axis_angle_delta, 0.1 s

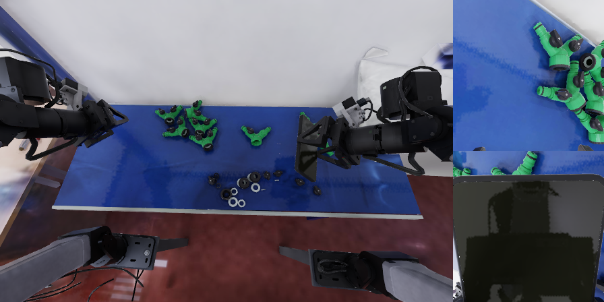R 275 -188 138, 24 61 -75, -16 -74 -65, 81. L 304 329 151, 52 -21 -83, 37 -82 44, 62. Camera 58 -4 548, 42 6 -90, 7 -100 -4

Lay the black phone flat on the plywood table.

right position: 2.6 5.3 2.5; rotation: 0.96 -0.27 0.04 14.4; gripper: 6.6
left position: 1.3 -5.0 1.0; rotation: -0.97 -0.21 0.13 15.9; gripper: 6.9
